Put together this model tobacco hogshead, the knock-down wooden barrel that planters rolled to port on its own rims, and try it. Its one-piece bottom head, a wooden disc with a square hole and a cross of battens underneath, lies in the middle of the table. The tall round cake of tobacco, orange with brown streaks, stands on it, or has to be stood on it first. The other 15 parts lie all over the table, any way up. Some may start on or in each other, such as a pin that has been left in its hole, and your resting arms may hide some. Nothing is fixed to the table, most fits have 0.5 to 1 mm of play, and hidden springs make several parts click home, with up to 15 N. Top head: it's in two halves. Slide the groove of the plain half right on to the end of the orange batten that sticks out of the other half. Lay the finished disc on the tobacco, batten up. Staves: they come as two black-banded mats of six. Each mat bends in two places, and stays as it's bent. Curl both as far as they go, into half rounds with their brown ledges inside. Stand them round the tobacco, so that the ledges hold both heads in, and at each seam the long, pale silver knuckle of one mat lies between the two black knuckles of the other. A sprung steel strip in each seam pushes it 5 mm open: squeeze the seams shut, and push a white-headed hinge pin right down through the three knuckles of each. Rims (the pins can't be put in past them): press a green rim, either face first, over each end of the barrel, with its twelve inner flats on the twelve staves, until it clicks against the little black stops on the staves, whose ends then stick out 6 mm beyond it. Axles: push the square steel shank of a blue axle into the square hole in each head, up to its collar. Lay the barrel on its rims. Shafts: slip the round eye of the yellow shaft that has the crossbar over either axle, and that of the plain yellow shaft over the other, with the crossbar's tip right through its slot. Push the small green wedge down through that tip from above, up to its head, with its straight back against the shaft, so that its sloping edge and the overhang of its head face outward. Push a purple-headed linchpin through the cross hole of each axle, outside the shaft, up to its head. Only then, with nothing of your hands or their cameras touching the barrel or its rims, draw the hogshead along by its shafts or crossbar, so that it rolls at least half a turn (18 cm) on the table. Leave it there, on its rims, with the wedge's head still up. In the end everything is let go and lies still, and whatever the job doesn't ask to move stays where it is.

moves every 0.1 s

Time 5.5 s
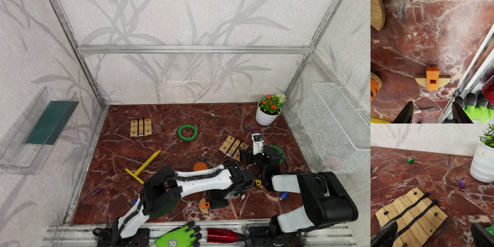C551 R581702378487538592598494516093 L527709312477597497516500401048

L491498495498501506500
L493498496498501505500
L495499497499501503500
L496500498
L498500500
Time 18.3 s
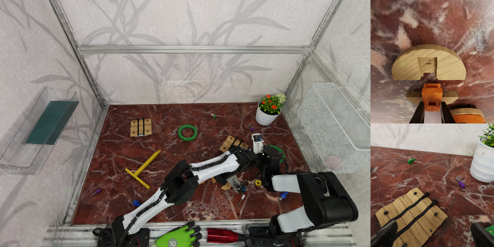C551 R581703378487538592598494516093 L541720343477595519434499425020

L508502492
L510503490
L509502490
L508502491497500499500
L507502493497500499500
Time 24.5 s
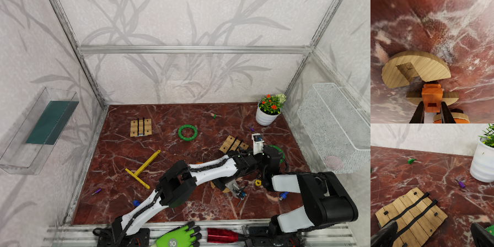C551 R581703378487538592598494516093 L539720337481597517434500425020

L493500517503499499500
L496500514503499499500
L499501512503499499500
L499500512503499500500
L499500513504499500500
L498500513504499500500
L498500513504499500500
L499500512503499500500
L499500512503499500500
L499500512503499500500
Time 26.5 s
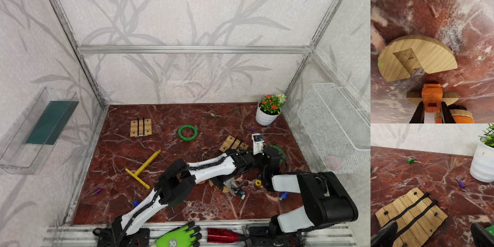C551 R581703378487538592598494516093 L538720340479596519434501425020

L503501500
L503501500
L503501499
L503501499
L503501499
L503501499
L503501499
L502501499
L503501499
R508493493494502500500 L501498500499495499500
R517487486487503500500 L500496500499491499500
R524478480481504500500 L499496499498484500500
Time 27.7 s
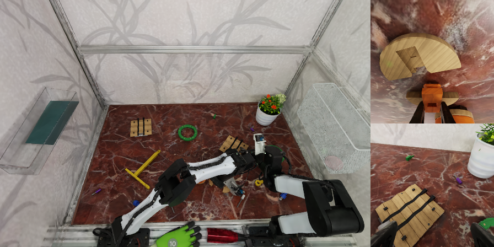C551 R585699376490542590599495514093 L537720340479596519436501423020

R527475478477505500500 L498496497498479500500
R524487470471503500500 L498496495497476500500
R523499462465503500500 L497496492497475500500
R523503458463502501500 L503497489497481500500
R522499457465502501500 L508499485497488499500
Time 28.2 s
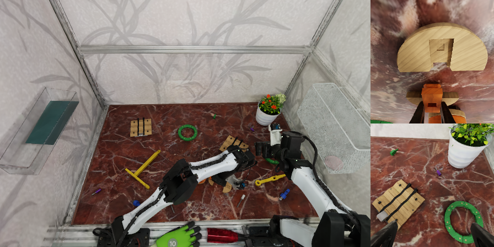C551 R597687370498563577600497505093 L537720342473595514456501410020

R512502464473500502500 L509499485497493499500
R509502465475500502500 L507499487496495498500
R507503467477500503500 L507499487496497498500
R510497472479500502500 L507499487496498498500
R507495477484500502500 L507499487496498498500
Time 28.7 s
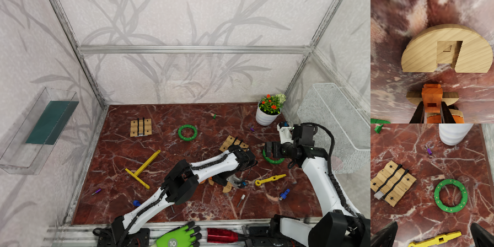C551 R604683362501580560600498502093 L537720342472595514459501409020

R504497479485499502500 L507499487496498498500
R502499480487499502500 L507499487496499498500
R503497483488499502500 L505499488497500498500
R503496485490499502500 L503499490497500499500
R503496486491500502500 L501499492
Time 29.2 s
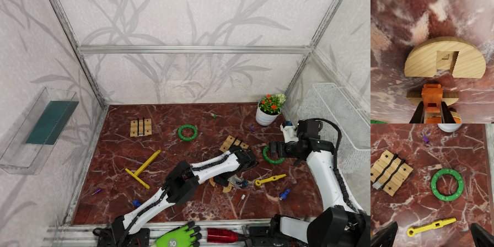C551 R606682358501586551600498501093 L538720341473595513461501408020

R503496486491500502500 L501499492
R503496486491500502500 L501499492
R502497489493499501500 L500499492
R500498490495499501500 L500499492
R498500491496499501500 L500499492
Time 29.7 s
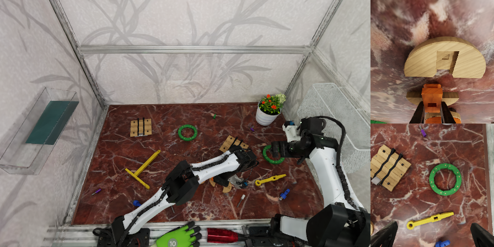C551 R607681356501589546600499500093 L538720341473595512461501408020

R498499493496499501500 L500499492
R499499494497499501500 L501499492
R499498494497499501500 L500499492
R499499495 L501499492
R499499497 L501499492
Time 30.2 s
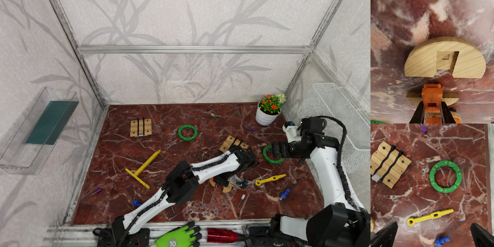C551 R607680355500590544600499501093 L538720341473595512461501408020

R499500498 L501499492
L500499492
L501499492
L501499492
L501499492
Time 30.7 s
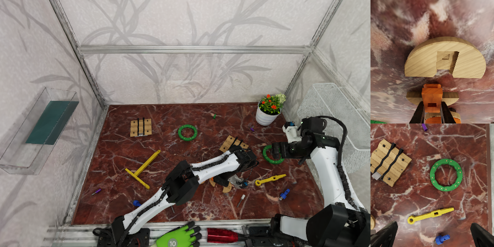C551 R607680354500590543600500501093 L538720341473595512461501408020

L500499492
L500499492
L500499492
L501499492
L500499492
L501499492
L501499492
L500496492
L500492492
L500492492
L501492493
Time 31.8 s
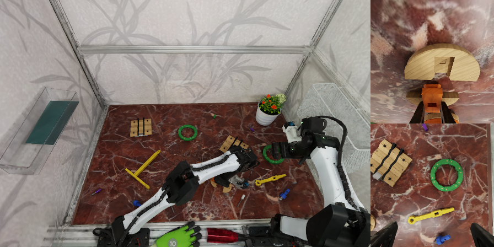C551 R607680354499590543600500501093 L540720340475596511462501408020

L498492496
L494492499
L492492501
L492492501500501503500
L492492501500501503500
L492492501500501503500
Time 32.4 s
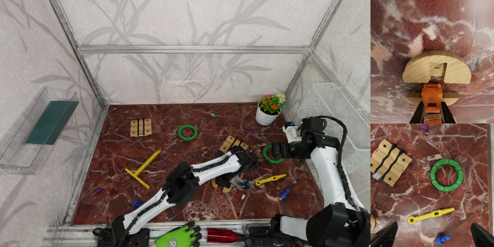C551 R607680354499590543600500501093 L540720338476597509462499408020

L493494502
L495495502
L497495502
L499496502
L500496503
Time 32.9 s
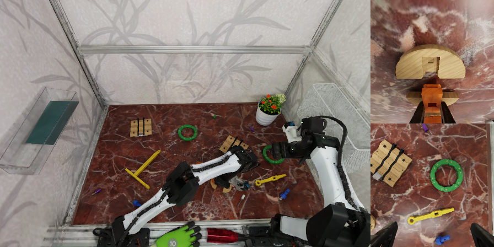C551 R607680354500590543600500501093 L539719338474596508461497408020

L501497503
L501497502
hold
hold
hold
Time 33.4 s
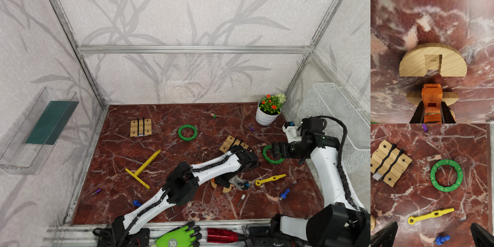C551 R607680354500590543600500501093 L539719338474596510461498408020

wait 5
L502502499501501498500
L503505499501502497500
L504506499501502497500
L506501500502502496500
L506500500501501496500
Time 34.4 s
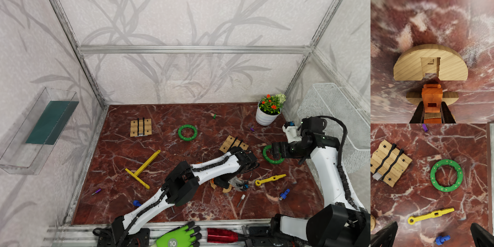C551 R607680354500590543600500501093 L539720338474596510460499408020

L506500501501501496500
L506500501501501497500
L506500501501501497500
L506500501501501497500
L506500500501500497500
L505500500
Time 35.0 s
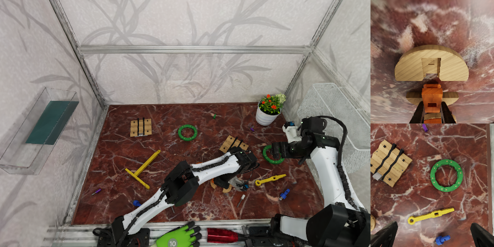C551 R607680354500590543600500501093 L539720338475596511459499409020

L504500500
L503500499
L502500499
hold
hold
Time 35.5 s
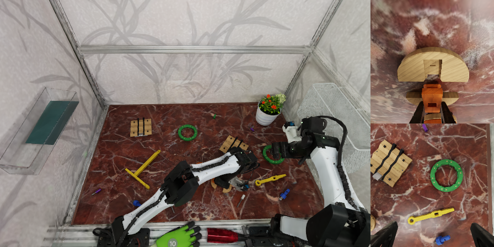C551 R607680354500590543600500501093 L540720338476596511459501409020

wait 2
L502500498
L504500497
L506499496
L508500496
L505502496
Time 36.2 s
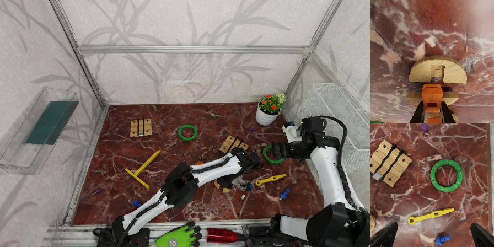C551 R607680354500590543600500501093 L544718338481597515458505409020

L500507496498499504500
L496512495496499506500
L494514493496499507500
L493513494496499507500
L491512494496499507500
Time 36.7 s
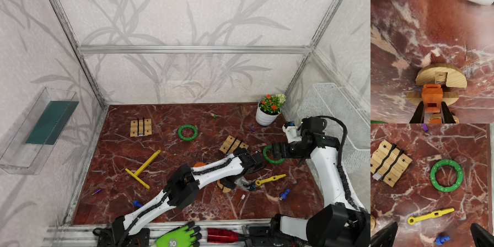C551 R607680354500590543600500501093 L547717337483597515458507409020

L490511496497499507500
L489512496497498507500
L490512497497499507500
L490512497497499507500
L491510497497499506500
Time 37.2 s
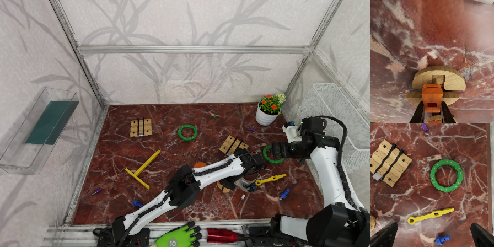C551 R607680354500590543600500501093 L546719337480597513458504409020

L492506498498499504500
L495502499
L497502500
L498502500
L499502500
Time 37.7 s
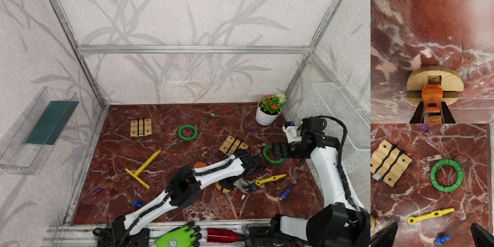C551 R607680354500590543600500501093 L545720336477597512459502409020

L499502500
L499502500
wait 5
L497498501
L495495503
L491495504
L488495505
L486495506
L489495507
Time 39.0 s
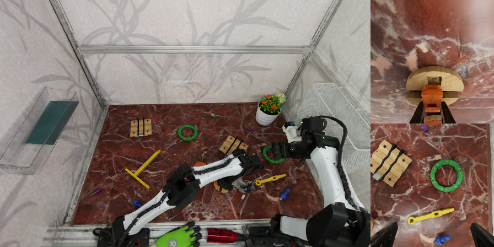C551 R607680354500590543600500501093 L543720336478597512459502409020

L490495507
L488495508
L486494509
L486494509
L489494508
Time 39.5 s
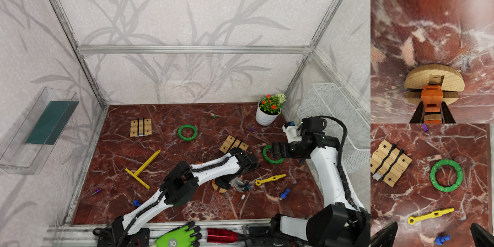C551 R607680354500590543600500501093 L540720337478597511460501409020

L493494507
L494494507
L494494507
L494494507
L494494507
L494494507
L494494507
L492495506501501503500
L489497504501502505500
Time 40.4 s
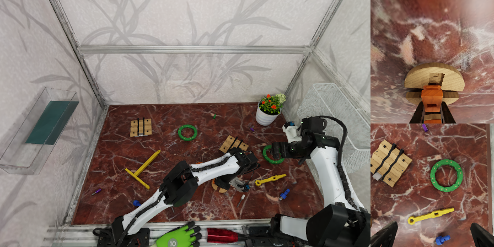C551 R607680354500590543600500501093 L540720337478597510459500409020

L487498505502502507500
L486499505502503508500
L491501504502503507500
L496502502502503505500
L497502502501502505500
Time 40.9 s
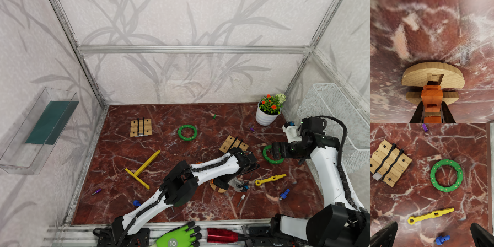C551 R607680354500590543600500501093 L538720337474596511459499409020

L497502503501502504500
L496502504502502504500
L496502503502502503500
L496502503502502503500
L496502504502502503500
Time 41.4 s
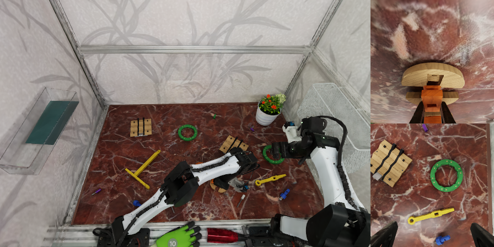C551 R607680354500590543600500501093 L538720337473596511459499409020

L496502504502502503500
L497503503501501503500
hold
L502501499
L504499499
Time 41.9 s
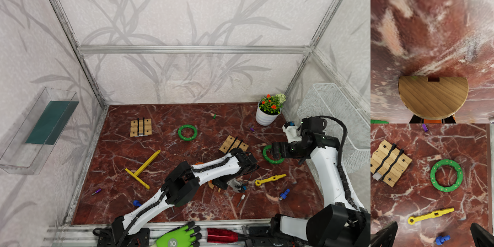C551 R607680354500590543600500501093 L536721338469594513457499410020

L504499499
L503499499
L503499499
L503499499
L503499499
L503499500
L503499500
L503499500
L503499499
L503499500
L502499500
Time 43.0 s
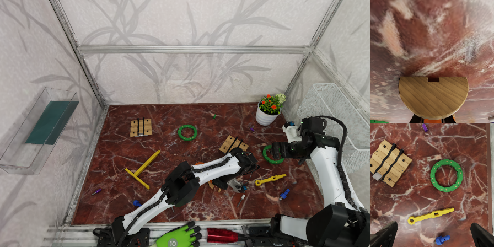C551 R607680354500590543600500501093 L537720338470594513457499410020

L502499500
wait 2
L500495502
L498491503
L497487503
L495483503
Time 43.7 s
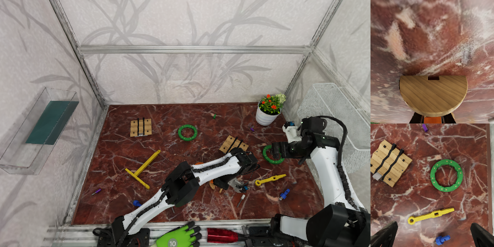C551 R607680354500590543600500501093 L538720338472595511457498410020

L497484502
L498486499
L498489497502500503500
L497495496501500504500
L496498495502500503500
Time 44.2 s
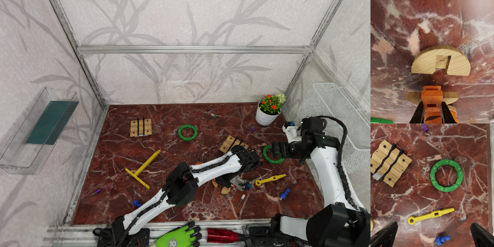C551 R607680354500590543600500501093 L541717338475596513457501410020

L498497494503499500500
L494497497502499502500
L491492502502498503500
L491485507502498503500
L491485506502498503500
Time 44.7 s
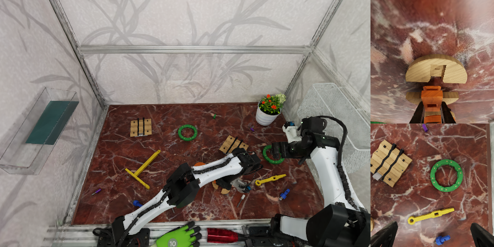C551 R607680354500590543600500501093 L541718337475596512456500410020

L487490504501499504500
L481497504501499506500
L480498504501499506500
L485494505501499504500
L491488505503499502500
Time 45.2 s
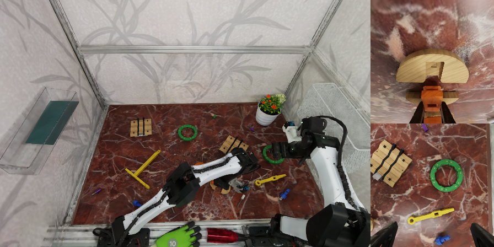C551 R607680354500590543600500501093 L538720337471595510457497410020

L493485505503500501500
L494485504503500501500
L494485504503500501500
L494486504
L494486504
L495487503
L497491502
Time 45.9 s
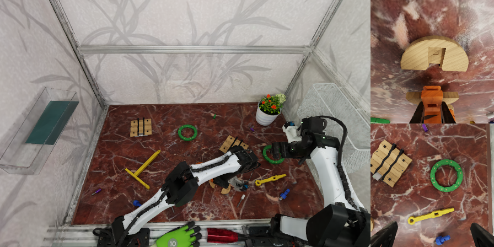C551 R607680354500590543600500501093 L537717338471595512457498410020

L498497500
L499502500
L499504499
L500504499
L501504500
L501504499
L500504499
L500504500
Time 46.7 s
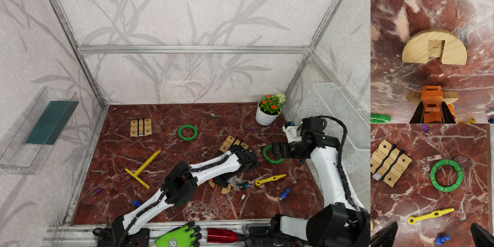C551 R607680354500590543600500501093 L537716338471595512457499410020

L500504500
L501503500
L501503500
L501503500
L501502500
L500502499
L500502499
L500502499
L502505498502503503500
L503508498503505505500
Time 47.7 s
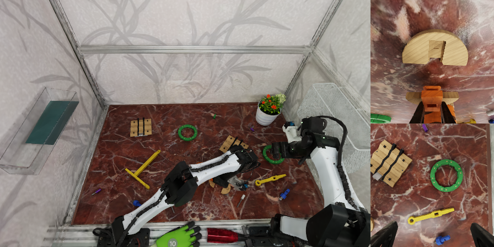C551 R607680354500590543600500501093 L537716339471595513457499410020

L503510499504507507500
L503509498503506506500
L502507497503505504500
L502504498502503502500
L504505498502503501500
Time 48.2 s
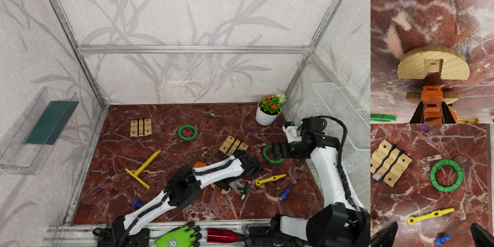C551 R607680354500590543600500501093 L538719338468593518453501412020

L504505498
L503505499
L501504499
L499504500
L499504500
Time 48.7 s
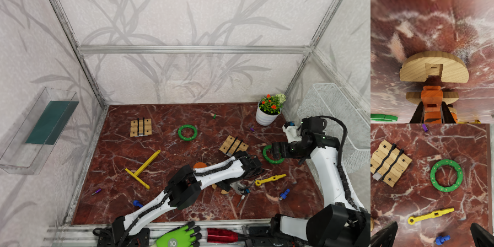C551 R607680354500590543600500501093 L539719337469593519452502412020

L499504500
L500503500
L500503499
L500503499
L500502499
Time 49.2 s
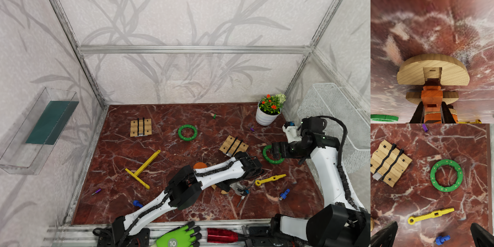C551 R607680354500590543600500501093 L539720337468593520451501413020

hold
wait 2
L500501500500500499504
L500502500
hold
hold
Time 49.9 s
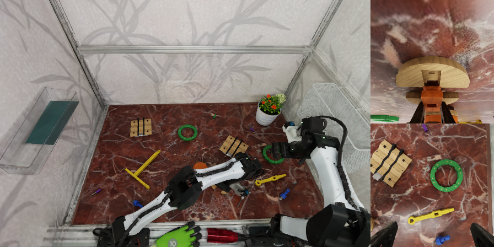C551 R607680354500590543600500501093 L539720337468592520450502413020

hold
hold
L500501500500499499514
L500501500500499499511
L500499500500499499507
hold
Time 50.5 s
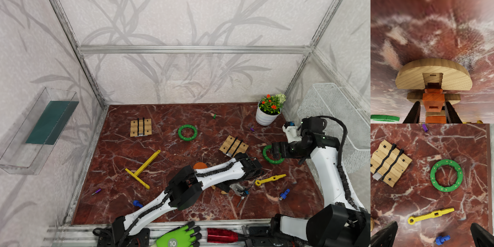C551 R607680354500590543600500501093 L539721337468592521450502414031

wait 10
L499499500496499495500
L499498501493499490500
L500498501490499486500
L502498501488500484500
L504497501488500482500
